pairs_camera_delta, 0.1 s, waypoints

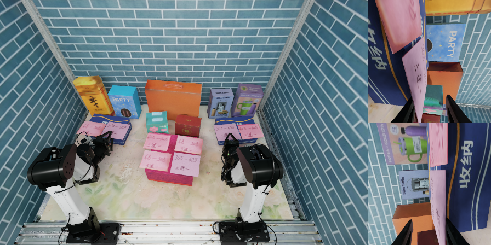R 237 81 935, 12 -68 72, -3 73 69, 42. L -384 69 930, 22 -67 71, 4 -72 -69, 42. Camera 874, 1 -64 -77

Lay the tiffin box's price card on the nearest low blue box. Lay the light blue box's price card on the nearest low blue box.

R: position x=+0 y=+29 z=-11 rotation rx=-0.5 ry=+0.1 rz=+0.0 grip=+8 | L: position x=-10 y=+29 z=-12 rotation rx=-1.2 ry=+0.3 rz=-0.2 grip=+8
